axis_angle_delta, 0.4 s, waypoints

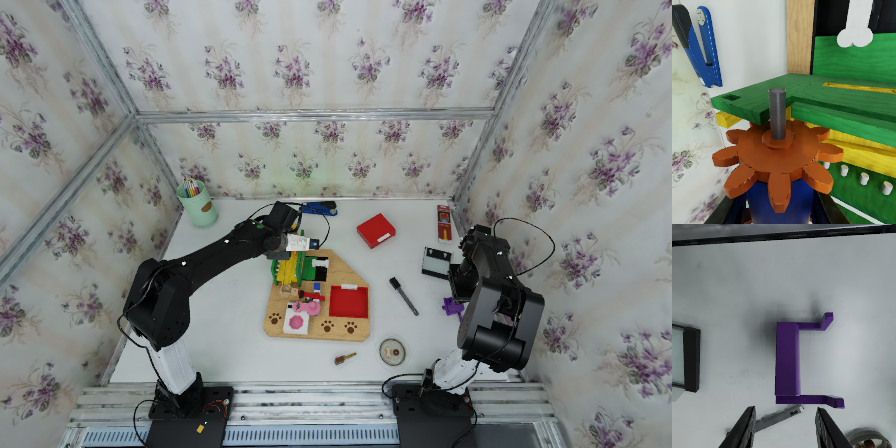R 258 -417 99, -1 -5 -100, -100 6 0, 41. L 415 98 145, 56 -2 -83, -83 5 -56, 43. Camera -127 -60 887, 64 -1 -77, -1 -100 0

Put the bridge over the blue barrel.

right position: 0.0 0.0 0.0; gripper: 4.1
left position: 0.5 -0.2 -0.9; rotation: -0.46 -0.87 0.17 1.0; gripper: 0.0
